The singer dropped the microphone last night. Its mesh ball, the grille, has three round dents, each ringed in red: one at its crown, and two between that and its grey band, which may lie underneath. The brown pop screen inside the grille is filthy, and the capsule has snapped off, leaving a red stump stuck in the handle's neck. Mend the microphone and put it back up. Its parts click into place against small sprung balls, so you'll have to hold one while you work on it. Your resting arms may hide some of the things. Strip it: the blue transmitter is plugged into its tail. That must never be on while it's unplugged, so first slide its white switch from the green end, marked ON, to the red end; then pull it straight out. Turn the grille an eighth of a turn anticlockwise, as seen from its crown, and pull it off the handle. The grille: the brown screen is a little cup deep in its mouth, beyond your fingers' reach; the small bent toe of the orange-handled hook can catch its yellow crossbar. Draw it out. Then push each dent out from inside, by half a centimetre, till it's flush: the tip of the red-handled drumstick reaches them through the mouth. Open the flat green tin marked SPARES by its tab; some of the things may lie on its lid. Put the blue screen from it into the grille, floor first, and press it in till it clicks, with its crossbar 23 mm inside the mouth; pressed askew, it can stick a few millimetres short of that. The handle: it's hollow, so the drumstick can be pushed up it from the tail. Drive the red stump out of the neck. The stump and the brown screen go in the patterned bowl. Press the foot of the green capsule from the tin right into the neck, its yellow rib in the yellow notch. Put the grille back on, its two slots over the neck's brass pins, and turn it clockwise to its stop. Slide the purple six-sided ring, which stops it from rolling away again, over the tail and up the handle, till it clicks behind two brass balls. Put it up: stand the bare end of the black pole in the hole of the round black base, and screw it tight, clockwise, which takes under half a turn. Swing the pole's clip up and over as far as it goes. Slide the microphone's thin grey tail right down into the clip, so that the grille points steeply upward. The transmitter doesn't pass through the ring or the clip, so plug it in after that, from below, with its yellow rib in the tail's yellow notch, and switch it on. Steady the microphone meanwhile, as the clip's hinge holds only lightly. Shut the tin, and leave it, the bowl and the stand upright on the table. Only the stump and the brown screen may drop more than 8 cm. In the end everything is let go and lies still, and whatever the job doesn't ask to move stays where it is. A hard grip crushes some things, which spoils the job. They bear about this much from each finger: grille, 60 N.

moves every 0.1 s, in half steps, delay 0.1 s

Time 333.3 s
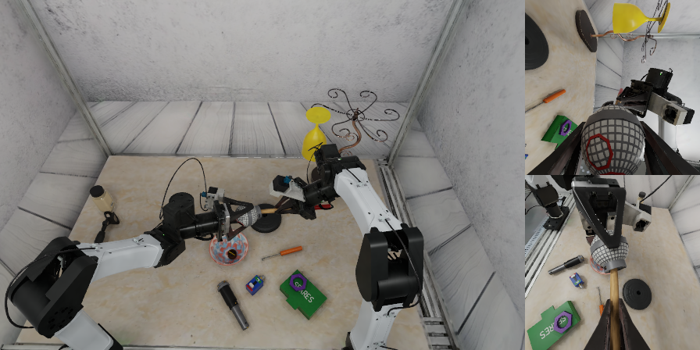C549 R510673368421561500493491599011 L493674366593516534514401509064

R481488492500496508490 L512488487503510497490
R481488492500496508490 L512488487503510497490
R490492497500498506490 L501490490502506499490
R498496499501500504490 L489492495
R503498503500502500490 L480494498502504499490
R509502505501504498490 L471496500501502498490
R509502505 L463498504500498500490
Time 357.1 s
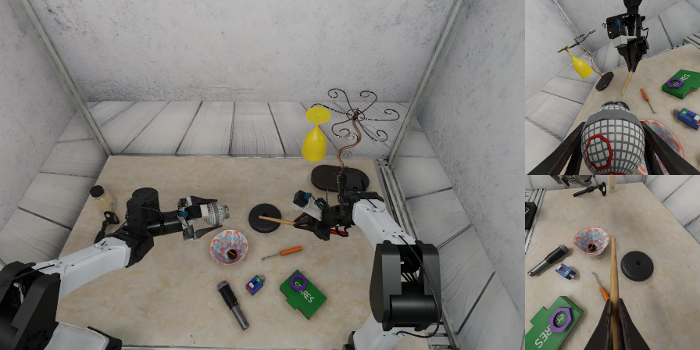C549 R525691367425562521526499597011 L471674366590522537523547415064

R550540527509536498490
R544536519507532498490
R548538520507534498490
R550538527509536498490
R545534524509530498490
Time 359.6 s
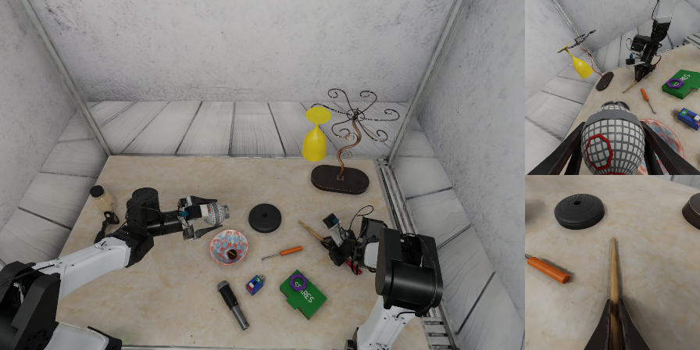C549 R550724372447563557574501567011 L471673366590522537524547415064

R502508501502500499514
R502508501
R500508500
R501506498501500498491
R499506496499500498491
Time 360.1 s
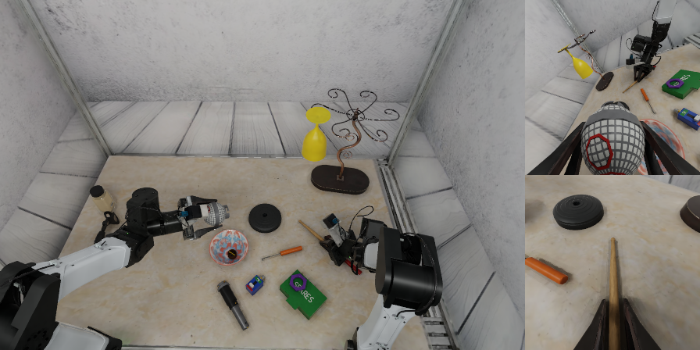C549 R550724373447562558574499567020 L471673366590522537524547415064

R499506496498500499495
R501506496
R501506496
R499506496
R499506496
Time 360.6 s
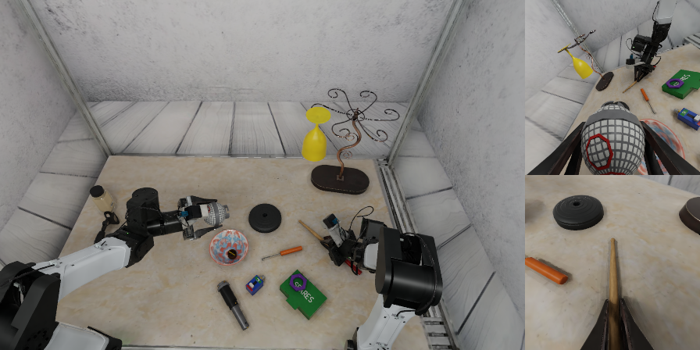C549 R550724373447562559574499567016 L471673366590522537524547415064

R499506496
R499506496496502499519
R499506496496502499519
R500506494496500501510
R500506492
R498506491
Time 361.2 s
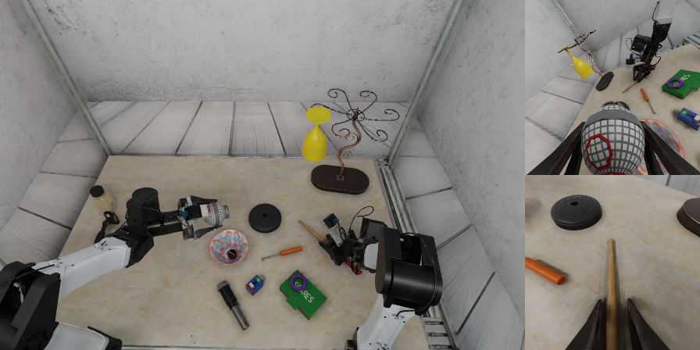C549 R550724373448562559574498567034 L471673366590522537524547415064

R496506493
R498506493
R500504494
R497504495
R497504495
R497504495
R499504496
R499504496
R501504496
R502478494
R505454491
R507422490
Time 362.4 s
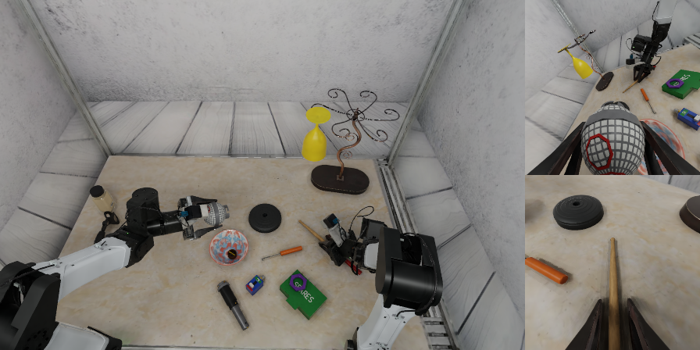C549 R550724372447563557574501567034 L471673366590522537524547415064

R511390499506502495500
R494382500509500490513
R474392488508498486513
R463418477505498485507
R454436466498498485517
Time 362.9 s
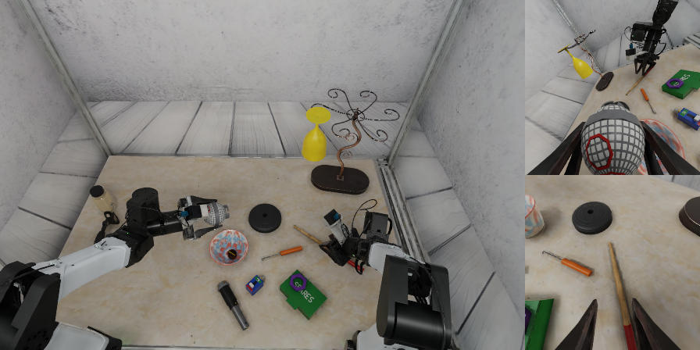C549 R548712365449569551574504567046 L471673366590522537524547415064

R457444460494502484517
R457446454495504482509
R469450470500506485500
R474454467500508485507
R473456463498508485507
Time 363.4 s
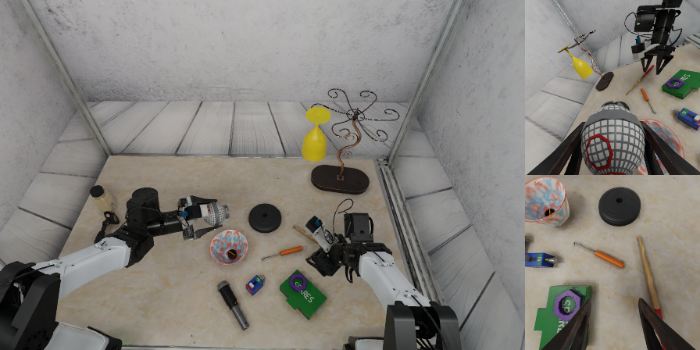C549 R538707352456580540572504570064 L471673366590522537524547415064

R467452457498508485500
R473452471503508488500
R481452480507510492500
R484452491510510495500
R480450496511508497500
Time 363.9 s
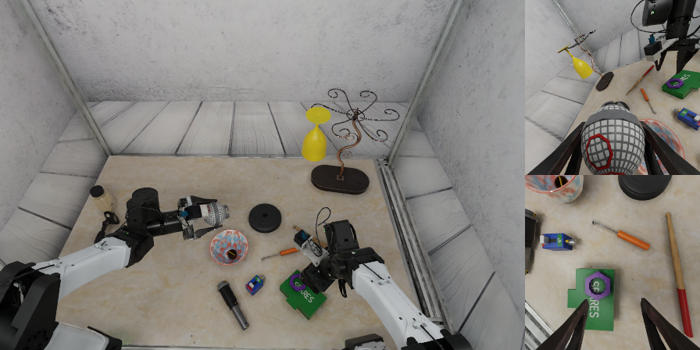C549 R533707338466590529572505569069 L471673366590522537524547415064

R480448505515508500500
R480450511516508501500
R480450517520506504500
R479450521521506506500
R480450525521506506500
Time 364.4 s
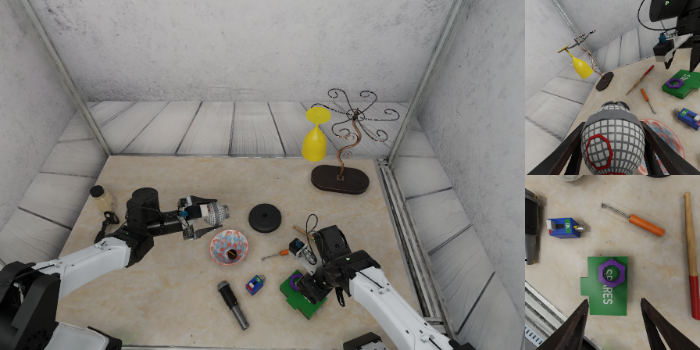C549 R532707331473594523573504568069 L471673366590522537524547415064

R478450525521504506500
R476448526522504509500
R476450531524504511500
R477450535524504511500
R478450539526504512500
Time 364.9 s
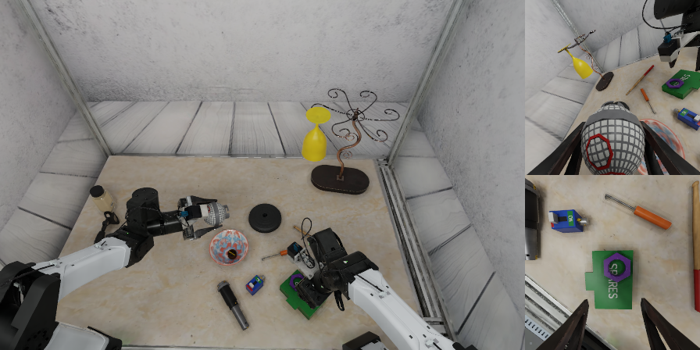C549 R531706328476595521574503568069 L471673366590522537524547415064

R477450541526502512500
R477452543525502514500
R477452543527502514500
R478458539523500513500
R483470528518500509500
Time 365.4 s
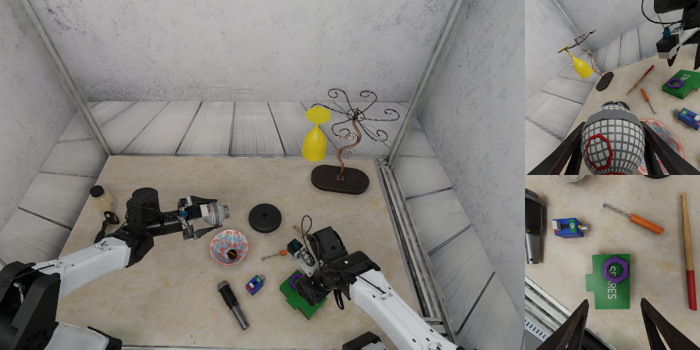C549 R530703330475593526574501567069 L471673366590522537524547415064

R488484519510500507500
R493494510505500504500
R495498503
R498500499
hold
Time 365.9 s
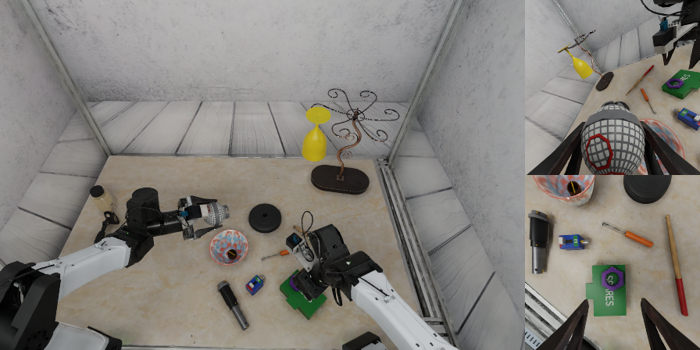C549 R529700333472591532574500567069 L471673366590522537524547415064

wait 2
R494530505496500499500
R489554509493500496500
R490558507491500495500
R490562505492500493500
R493552508497502495500
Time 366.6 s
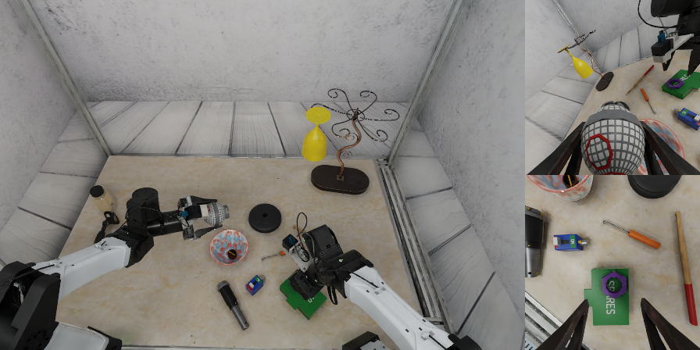C549 R527706334473592529574501567069 L471673366590522537524547415064

R495550509
R500546506497502495500
R501540504497502495500
R501536502
R504536499
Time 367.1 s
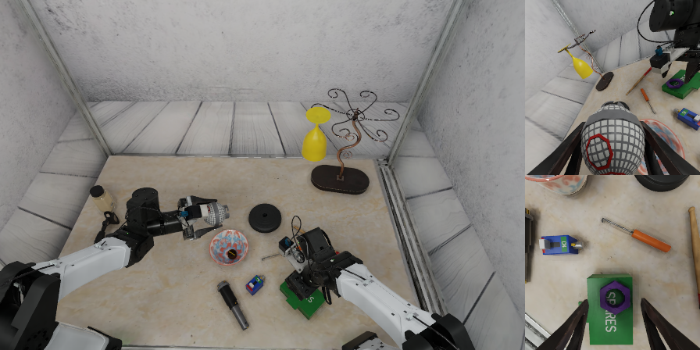C549 R525712336473592528574501567069 L471673366590522537524547415064

R505536497497502495500
R505536497497502495500
R506536495497502495500
R507534496497502495500
R508528494497500495500
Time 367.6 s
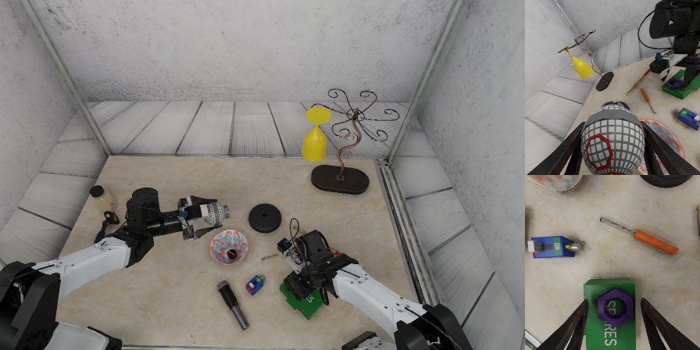C549 R524716337472592529574501567069 L471673366590522537524547415064

R508522494496500493500
R509518492496500493500
R511518491496500493500
R510516493495502494500
R510516493495502494500
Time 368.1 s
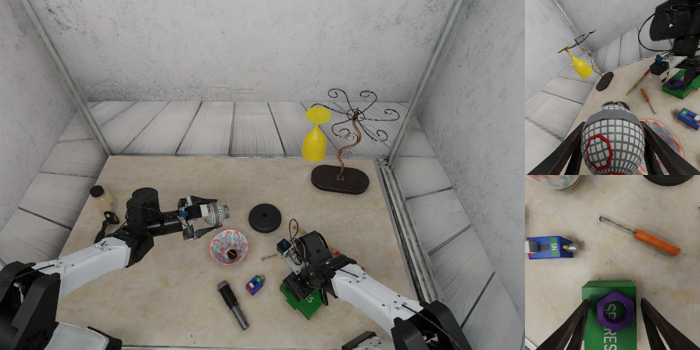C549 R524717337473592529574501567069 L471673366590522537524547415064

R509516492495500494500
R509514492
R506510493
R506510493
R504508493
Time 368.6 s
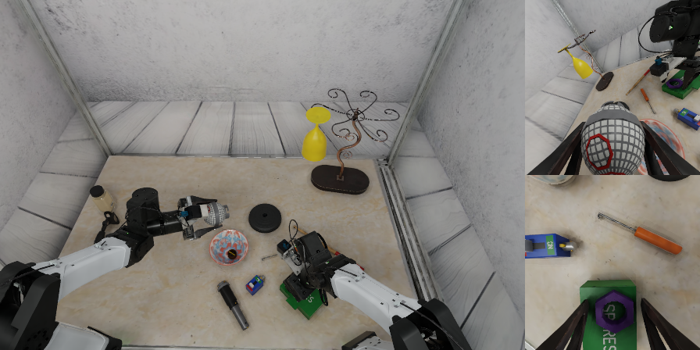C549 R524718337474592529574500567069 L471673366590522537524547415064

R505510491497500497462
R505508491497500497462
R507510492497500497480
R507508490495500496486
R507508490495500496486
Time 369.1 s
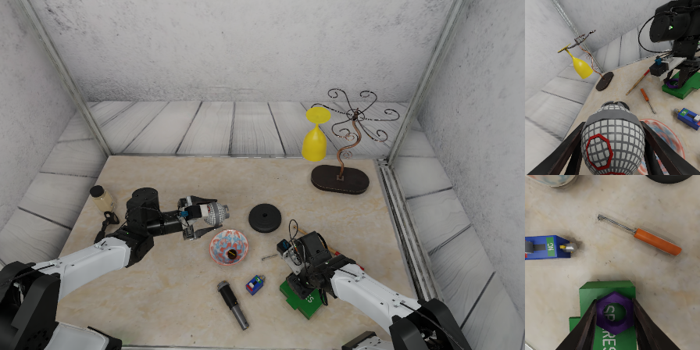C549 R524718337473592529574500567045 L471673366590522537524547415064

R507508490495500496486
R507508490
R507508490
R507508490
R507508490
R507508490
R507508490
R507508490
R507508490
R509472492
R510434493
R525412514
R532396541505500504490
R546414557507498504490
R549438554505494506490
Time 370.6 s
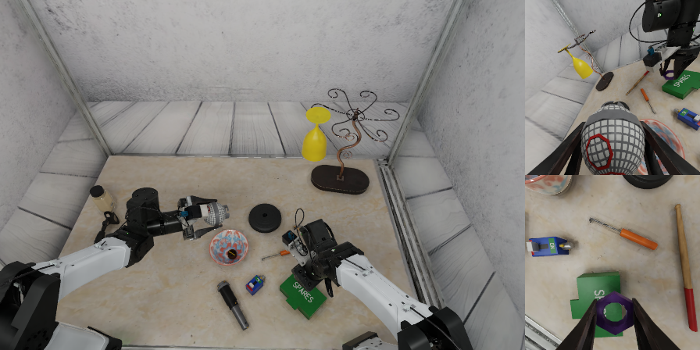C549 R530709340478594527577499564045 L471673366590522537524547415064

R548452556502488507490
R530462546504486507490
R528464552508486509490
R534468556510486509490
R544470569510488509490
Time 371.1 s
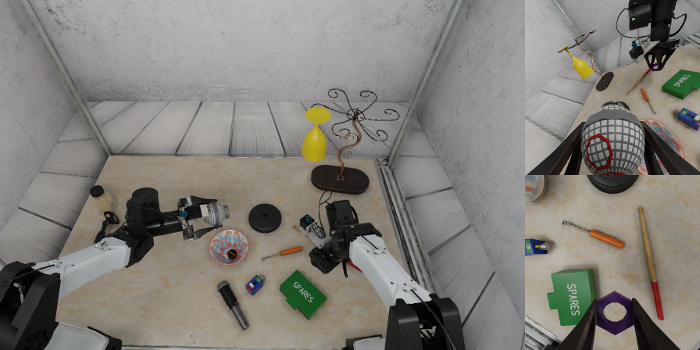C549 R541705349478594525577501563045 L471673366590522537524547415064

R536468563512488508490
R529474558514486508490
R530480555514488508490
R536484563512490510490
R542486569514490508490
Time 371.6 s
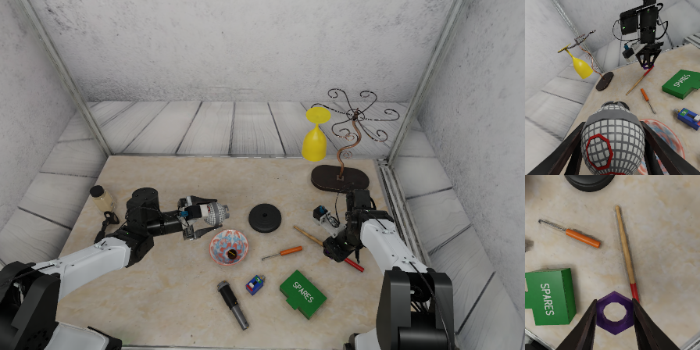C549 R552707357477594523577503564045 L471673366590522537524547415064

R541486573517490507490
R540492568517490507490
R542496569517490507490
R544498569517492507490
R548504570517492507490
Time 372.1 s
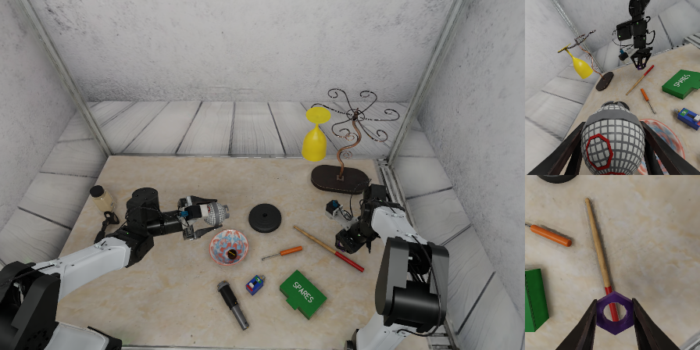C549 R562712365475594523576504565045 L471673366590522537524547415064

R549510573517492507490
R546510570517492505490
R536504561517492505490
R523502550517492505490
R512502543517494505490
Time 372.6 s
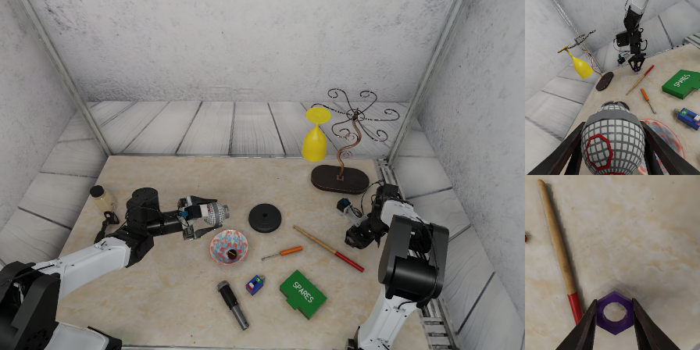C549 R572720373474594523575504566045 L471673366590522537524547415064

R508504538515494505490
R505504533515496506490
R504502528513496506490
R501498523511496505490
R498498520510496507490
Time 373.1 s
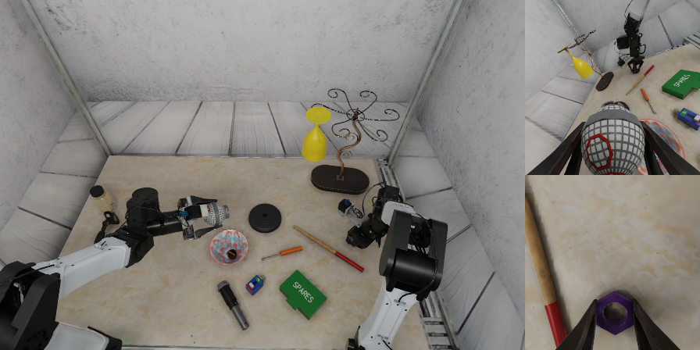C549 R574725376474593526574502567045 L471673366590522537524547415064

R495500517508498507490
R495504515508498507490
R495508511507498506490
R495508509504498507490
R496508507502498507490
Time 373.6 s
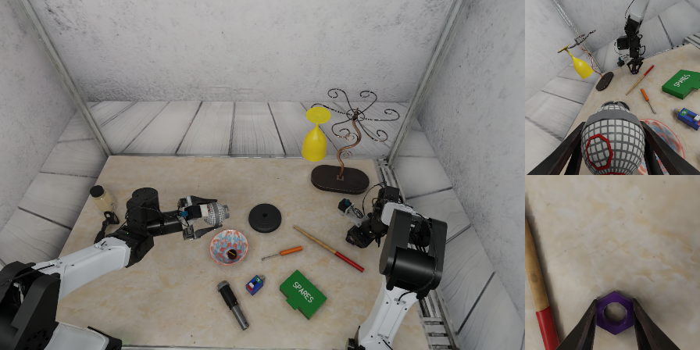C549 R574725377474592528574500567045 L471673366590522537524547415064

R496508505
R496508505
R497508503501498504524
R497508503501498504524
R496508501499498504517
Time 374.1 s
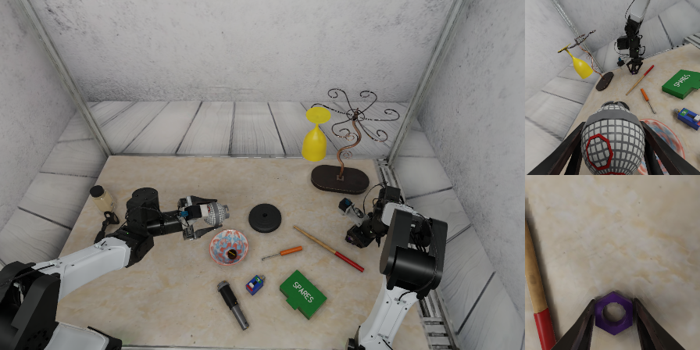C549 R575725379473591532574499567067 L471673366590522537524547415064

R495508494
R493508494
R495508494
R496508493
R496508493
R496508493
R496508493
R496508493
R496508493
R496508493
R496508493
R496482491
R497458489
R497428489
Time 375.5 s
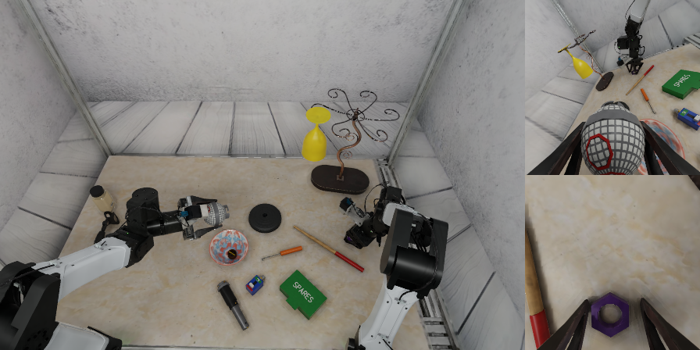C549 R575725378471591530574501567068 L471673366590522537524547415064

R502398494
R478380489507498492500
R451372482515500484500
R428392468516500480495
R420420460514504479495
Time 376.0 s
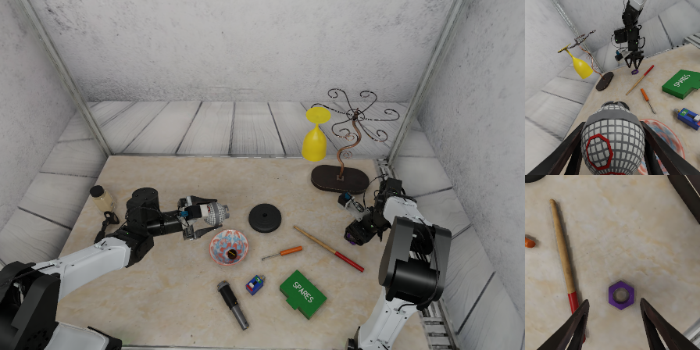C549 R570713375474592529572499569067 L471673366590522537524547415064

R432442461512508481500
R459454476511512484500
R461448484516514482495
R455446483519514478495
R438440476521512477500
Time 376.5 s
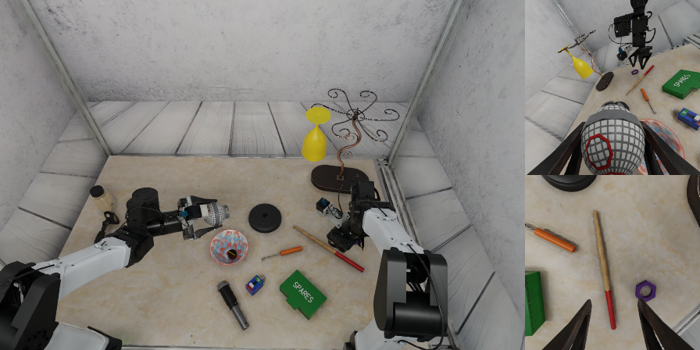C549 R554707365486595529570489570059 L471673366590522537524547415064

R456444485520512481500
R463444485520516483500
R461450478520518481500
R446448465519516478500
R457450475519514485500
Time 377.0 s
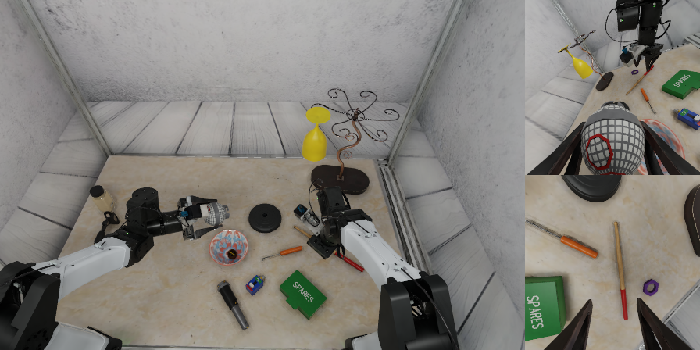C549 R542702359497594535567476570059 L471673366590522537524547415064

R466450475519518485491
R465450471522520483491
R451446463525518480500
R462446474523516486500
R469444476525520486500
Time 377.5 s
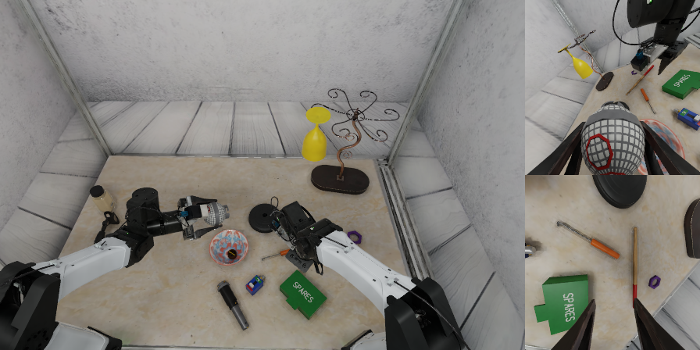C549 R530700350510592538562464570051 L471673366590522537524547415064

R464444475527522485500
R449450462529518479500
R462458472525516485500
R478466469526520483500
R480468461528522481500
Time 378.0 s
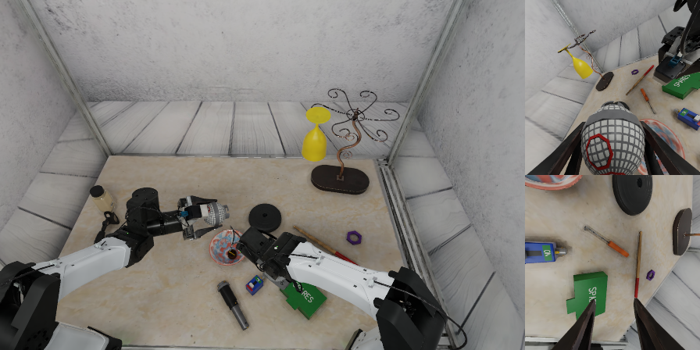C549 R519697341524586546556450565051 L471673366590522537524547415064

R468472451530518477500
R477484443530516477500
R494492442529518479500
R504498443528518481500
R507490462524516488500
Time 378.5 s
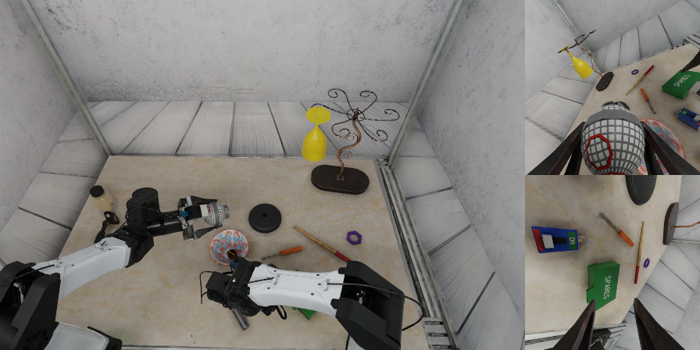C549 R513701328541575552547434558051 L471673366590522537524547415064

R512492472523514492500
R516490480523510494500
R518496480519508491500
R518498480517504491500
R517494486514504494500
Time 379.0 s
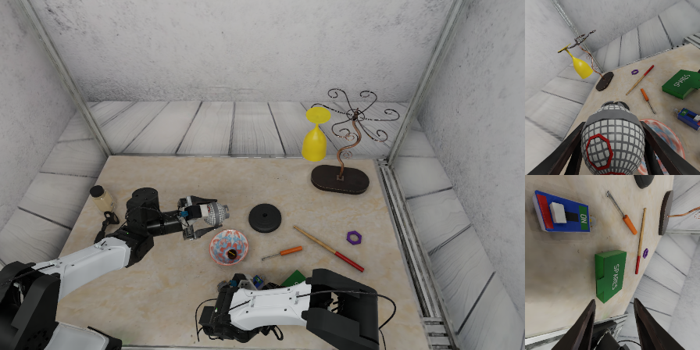C549 R514706320549567555544426551051 L471673366590522537524547415064

R513490491514504496500
R510488493512502495500
R510488493512502495500
R511488491510502495500
R511488491510502495500
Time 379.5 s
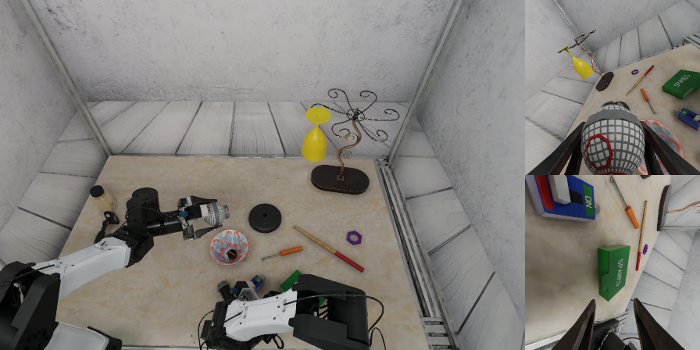C549 R516709317552564557542423548051 L471673366590522537524547415064

R510486495508502494500
R509484498507500496500
R508480500507500498500
R506478500
R504478501
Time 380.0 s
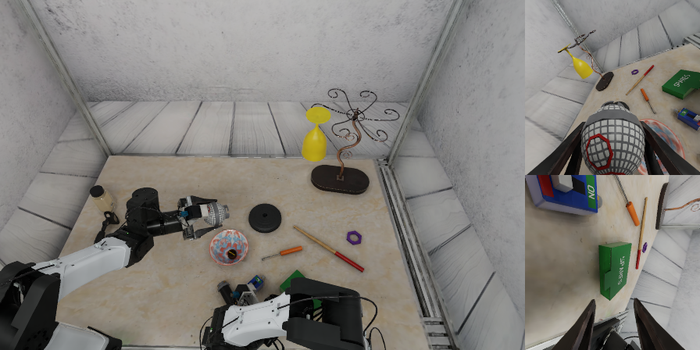C549 R517710316554562557541421546051 L471673366590522537524547415064

R503478503
R503478503
R501482504
R497486503
R495488503
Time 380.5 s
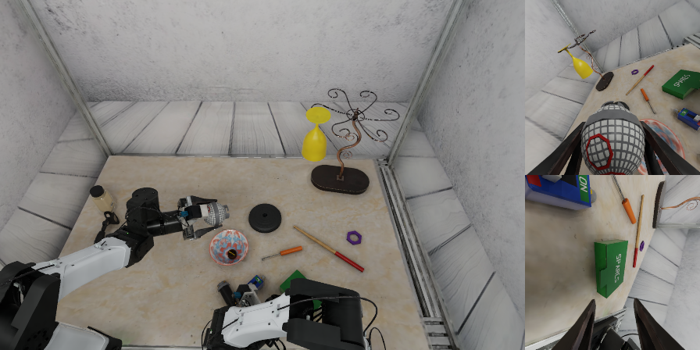C549 R518708316556559558539420545051 L471673366590522537524547415064

R493492502
R493496502
R496500501
hold
hold
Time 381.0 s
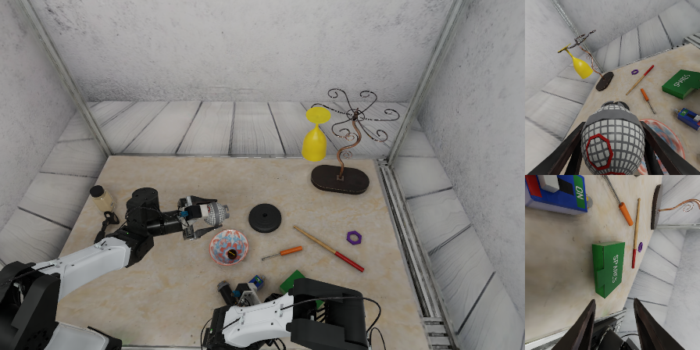C549 R517707316554560559540420544051 L471673366590522537524547415064

hold
R506518508499504502500
R514536517499506504500
R519546522499508504500
R524550526499506502500
R519546527
R519546527
R519542527
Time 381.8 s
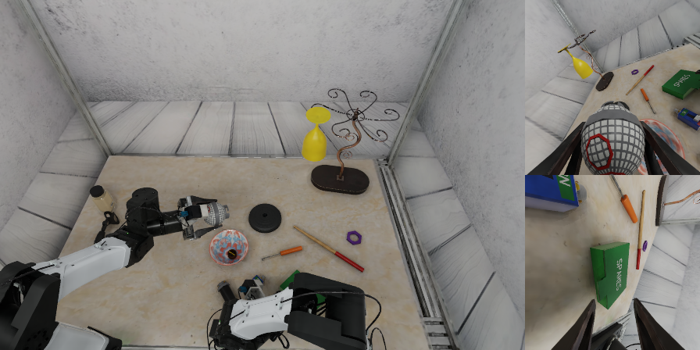C549 R521713320555561557544421542051 L471673366590522537524547415064

R519540527
R513530520
R507522512
R502504507
R503490503497498497500
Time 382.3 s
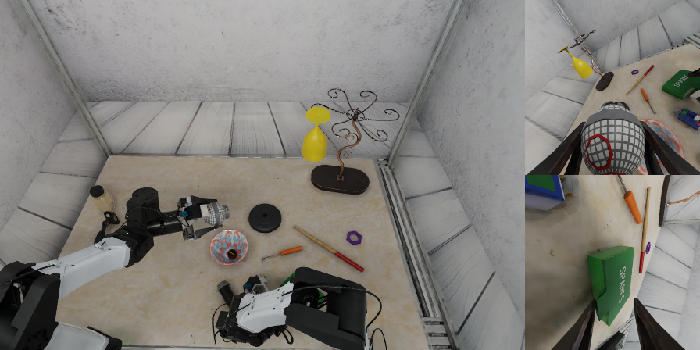C549 R523716323555561557545421542051 L471673366590522537524547415064

R506478502496500499500
R506466502
R508462502494502500500
R512462503492502498500
R515464505492502498500
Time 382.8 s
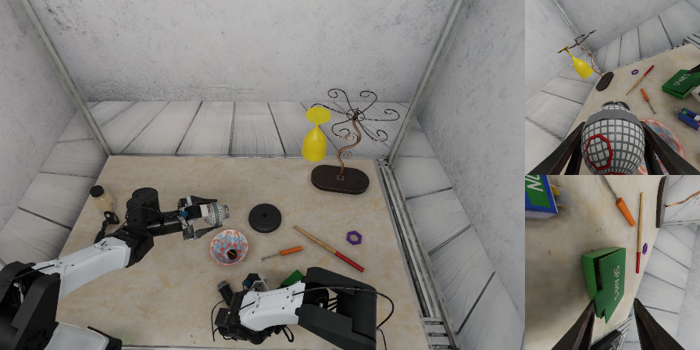C549 R523711324553562558546422542051 L471673366590522537524547415064

R517466505490502497500
R519468506490502497500
R521468508490502497500
R521470508490500497500
R522472509490500497500
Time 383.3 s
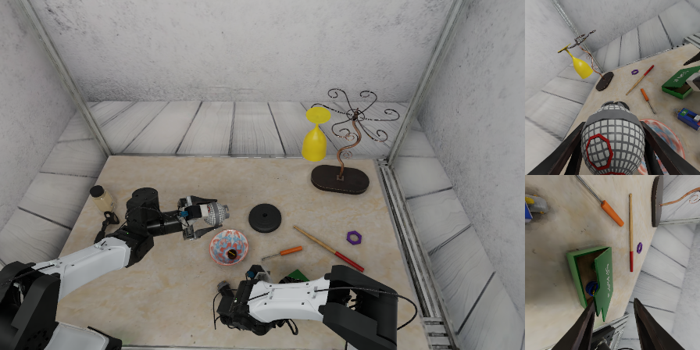C549 R525703326552565556549424543051 L471673366590522537524547415064

R524474511490500497500
R523476515490500497500
R524478517490500497500
R523480519490500497500
R525482522492498498500
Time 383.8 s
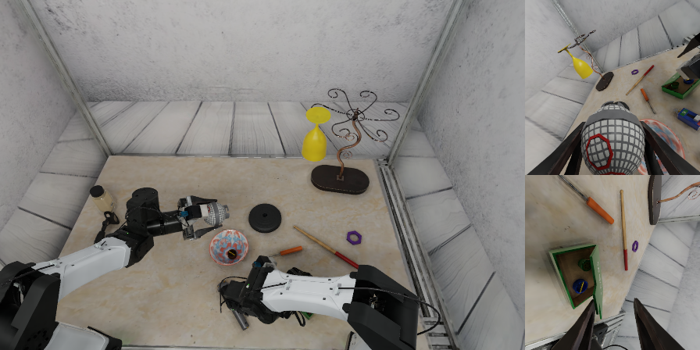C549 R529698328552567553550426544051 L471673366590522537524547415064

R526486524492498500500
R526490526492498500500
R525494528494496500500
R523502530494496500500
R522506531496496501500
